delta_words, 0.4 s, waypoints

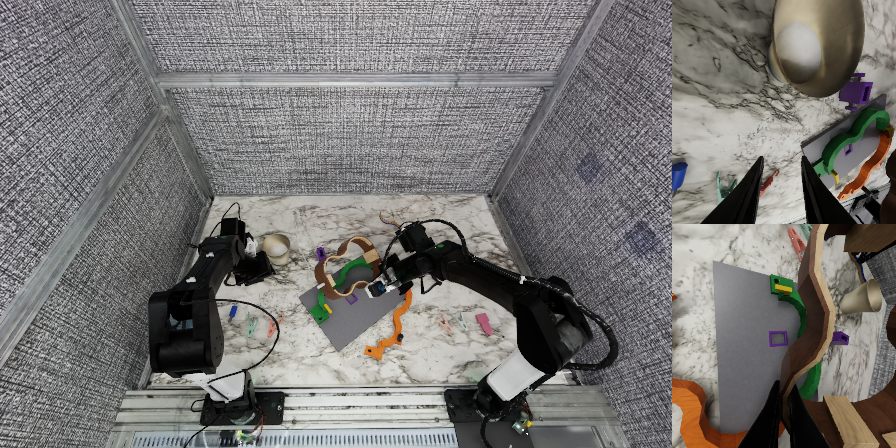R 113 766 418, -63 77 8, -48 -47 74, 8. L -209 787 455, 31 91 25, 89 -38 26, 37. Camera 880, 0 77 64, 100 0 0

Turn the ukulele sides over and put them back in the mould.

R left 24 up 14 away 20 tipaway 13 ccw 7 tipleft 20 close 8 L right 59 up 53 away 26 tipaway 13 ccw 5 tipright 20 open 1
